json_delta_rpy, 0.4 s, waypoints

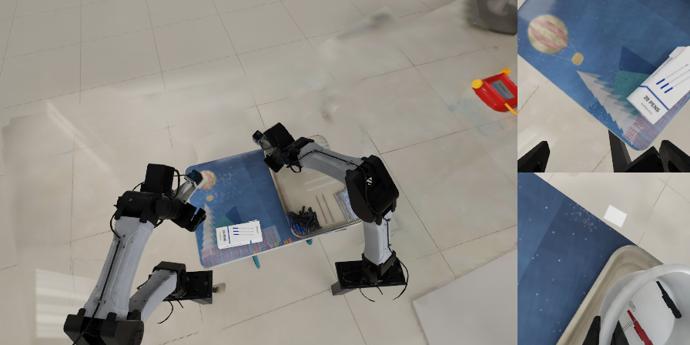R 419 -26 82, 49 21 -84, 67 -71 21, 10. L 188 243 178, 30 -25 -92, -61 -80 1, 93. Camera -127 40 933, 50 -1 -87, -6 -100 -2

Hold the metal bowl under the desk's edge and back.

{"right": {"position": {"x": 3.8, "y": 0.3, "z": -5.9}, "rotation": {"roll": 0.1, "pitch": -0.6, "yaw": -0.7}, "grip": 0.01}, "left": {"position": {"x": 5.5, "y": -1.3, "z": 4.9}, "rotation": {"roll": -0.5, "pitch": -1.4, "yaw": -0.1}, "grip": 0.99}}
